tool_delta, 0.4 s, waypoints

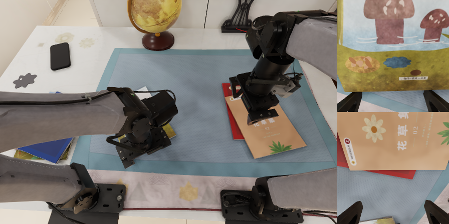R 205 440 275, -1 100 0, 22 0 -98, 91. L -79 531 177, 1 100 -2, 88 0 47, 91. Camera 545, -2 86 51, 100 2 0

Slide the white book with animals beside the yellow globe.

R501500500500501500501 L539495496499502513501
